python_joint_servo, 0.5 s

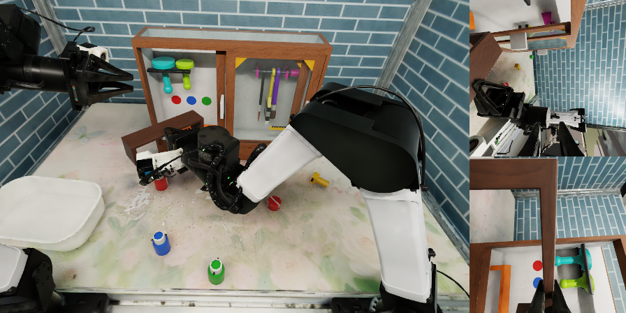R joints 57 121 57 66 14 -89, 336 137 175, 73 68 3, 0 -4 100, 8. L joints 9 81 72 -52 76 -25, 303 187 314, 26 -94 -21, -2 -22 97, 21. Camera -118 -12 522, 74 -2 -68, 1 -100 3
right.servo_j([0.990, 2.105, 0.994, 1.146, 0.238, -1.547])
right.gripper.move(0.008)
left.servo_j([0.162, 1.413, 1.258, -0.914, 1.335, -0.431])
left.gripper.move(0.021)

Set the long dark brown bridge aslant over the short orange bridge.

right.servo_j([0.955, 2.191, 1.091, 1.077, 0.239, -1.573])
right.gripper.move(0.000)
left.servo_j([0.165, 1.417, 1.258, -0.925, 1.357, -0.428])
left.gripper.move(0.022)
